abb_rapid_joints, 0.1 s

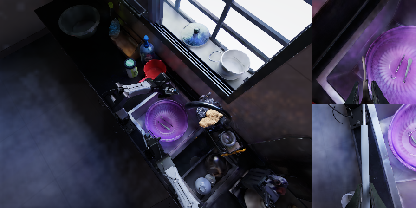R joints 82 82 61 -39 -11 11, 15 40 142, -13 50 -85, 94 -21 -27, 14. L joints -2 90 54 -22 20 45, 371 234 93, 48 -37 -80, -76 -63 -16, 20. Camera 18 -33 1101, 21 26 -94, 77 -64 0
T_ROB_R: MoveAbsJ [82.1,81.9,60.5,-39.4,-11.4,11.3], vmax, fine, tool0;
T_ROB_R: g_MoveTo 13.6;
T_ROB_L: MoveAbsJ [-2.4,89.8,53.6,-22.1,20.5,44.6], vmax, fine, tool0;
T_ROB_L: g_MoveTo 19.7;

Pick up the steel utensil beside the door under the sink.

T_ROB_R: MoveAbsJ [80.2,80.7,55.7,-32.8,-15.2,15.9], vmax, fine, tool0;
T_ROB_R: g_MoveTo 7.3;
T_ROB_L: MoveAbsJ [2.8,86.9,56.3,-22.2,24.6,44.0], vmax, fine, tool0;
T_ROB_L: g_MoveTo 14.7;
